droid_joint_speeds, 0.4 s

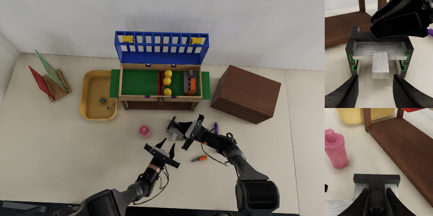R joints 4 113 -50 -78 -50 34, 382 -100 82, 39 78 -50, 89 -45 -2, 18. L joints -64 124 -48 -44 -52 15, 310 -60 54, 82 -42 -40, -46 -89 -1, 37. Camera 195 -3 1002, 28 -2 -96, 5 -100 3

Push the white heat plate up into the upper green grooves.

[0.00, -0.01, 0.00, 0.00, 0.00, 0.01, 1.00, 0.00, 0.00, 0.00, 0.00, 0.00, 0.00, 0.61]
